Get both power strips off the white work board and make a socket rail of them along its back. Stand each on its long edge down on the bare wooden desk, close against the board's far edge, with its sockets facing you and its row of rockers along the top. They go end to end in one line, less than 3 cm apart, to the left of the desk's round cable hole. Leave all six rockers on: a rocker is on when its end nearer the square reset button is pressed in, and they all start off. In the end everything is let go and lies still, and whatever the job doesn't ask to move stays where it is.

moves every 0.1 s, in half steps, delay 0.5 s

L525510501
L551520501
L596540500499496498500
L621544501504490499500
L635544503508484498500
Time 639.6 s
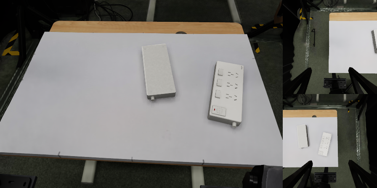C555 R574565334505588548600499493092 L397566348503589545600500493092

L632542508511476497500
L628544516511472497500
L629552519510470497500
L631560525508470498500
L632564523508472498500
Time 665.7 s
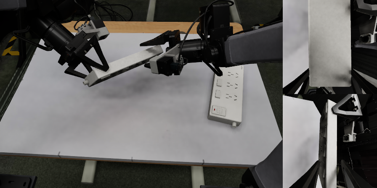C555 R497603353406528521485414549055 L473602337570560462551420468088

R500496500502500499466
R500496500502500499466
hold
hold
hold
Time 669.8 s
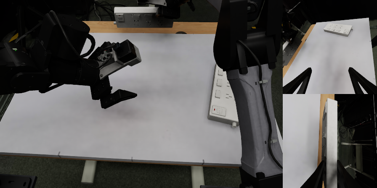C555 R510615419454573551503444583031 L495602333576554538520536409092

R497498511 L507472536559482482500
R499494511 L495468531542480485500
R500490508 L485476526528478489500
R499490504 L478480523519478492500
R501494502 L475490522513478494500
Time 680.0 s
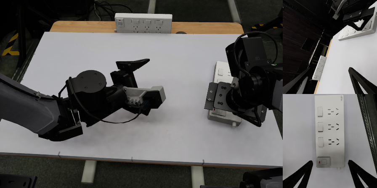C555 R558628326513591539595500469091 L506607338577516562523584450092

R498532501
R497532503
R497524505
R497518505
R499520502
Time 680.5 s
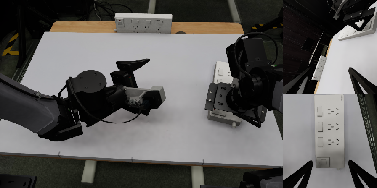C555 R558629326513591539595499469091 L506607338577516562523584450092

R498524501
R498524501
R498524501
R498518501
R498512501
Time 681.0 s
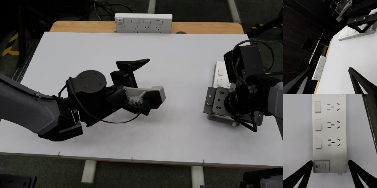C555 R558633326513591540595500469091 L506607338577516562523584450092

R498508501
R498508501
R498508499
R497508497
R497506497
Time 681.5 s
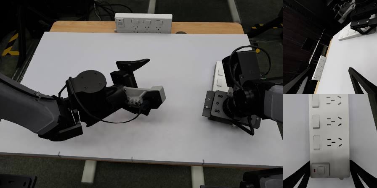C555 R558636326513591540595500469091 L506607338577516562523584450092

R498504499
hold
hold
hold
hold
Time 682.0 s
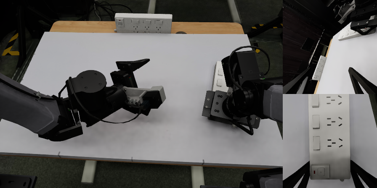C555 R558637326514591539595499469091 L506607338577516562523584450092

R500500500500500500460
R500500500500500500460
R500500500498498501460
R500500500498498501460
R500500500498498501460
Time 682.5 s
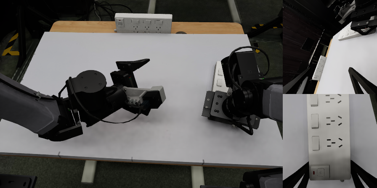C555 R558637326514591539595499468091 L506607338577516562523584450092

R496474499498490499490 L505496494502502499464
R495448497495484497490 L509494489503504497464
R489418497491462490490 L518488482508506493482
R485396498487442485490 L525482472512510492500
R480390508488426483490 L534472467515512489500
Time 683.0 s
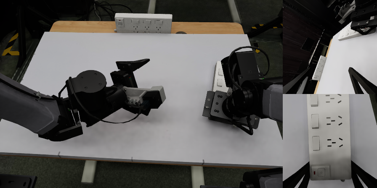C555 R558637326514591539595499468088 L506607338577516562523584450092

R477394515490418482490 L536460468519512486500
R474406516488414483490 L539456471520510483500
R471414515486414481490 L540460473522510483500
R467420522484412482490 L541462477520510483500
R466424527484412482490 L540462482520508483500
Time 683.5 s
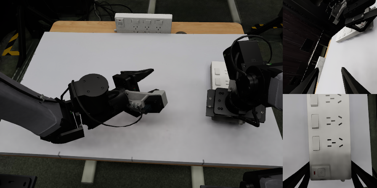C555 R558628325513594532599490487088 L509609334579515560522584450057

R464426532484412482490 L542460485518508484500
R462428534485414484490 L542462487517508487500
R457430538485414484490 L542468494515506489500
R455432539485414484490 L543472497514506492500
R456438534485422484490 L538478501512504492500
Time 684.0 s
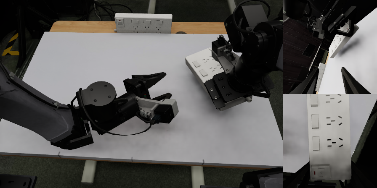C555 R555614328511596527591479537088 L517606330583506556524586455057

R461444531485428486490 L532482503511504495500
R470454519488444489490 L523488501510504497500
R480460510491456490490 L517490501508504498500
R488468502496472495490 L510494499506502500500
R493472498498482499490 L505496496506502500500
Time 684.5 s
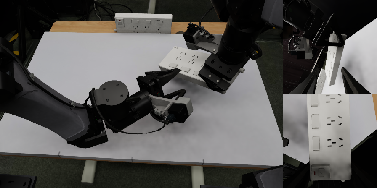C555 R547605337510597521558477578088 L525603331584499554528587458057

R497476497500490500490 L503498497
R496476499502492501490
R494474502503494503490
R494474502503496503490
R494478502
